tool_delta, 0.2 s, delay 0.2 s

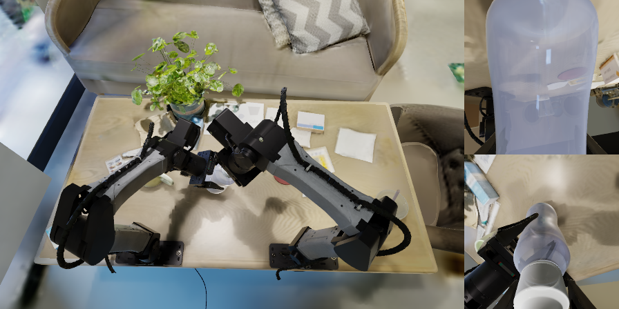R -17 677 324, -26 94 22, 65 34 -68, 46. L -46 785 352, 70 71 -5, 23 -16 96, 63. Camera 905, -2 88 48, 100 2 0

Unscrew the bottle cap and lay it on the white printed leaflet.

R500500503500500500481 L502500501500500500460
